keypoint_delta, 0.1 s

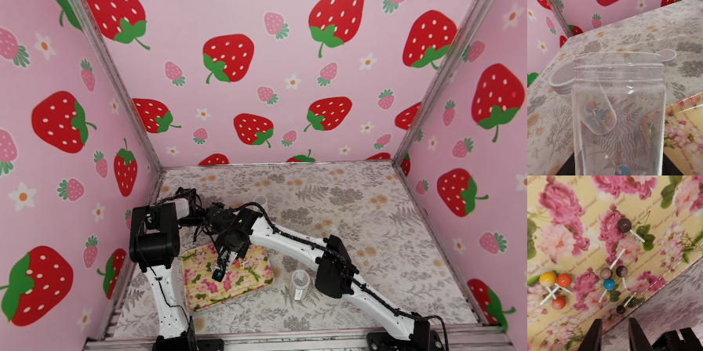R -136 787 377, -30 94 15, -90 -33 29, 24. L -124 775 497, 95 28 15, 6 29 -95, 54. Camera 866, -2 74 68, 100 2 0

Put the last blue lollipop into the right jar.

R501511501502501499509506497 L500500500497488538502512462
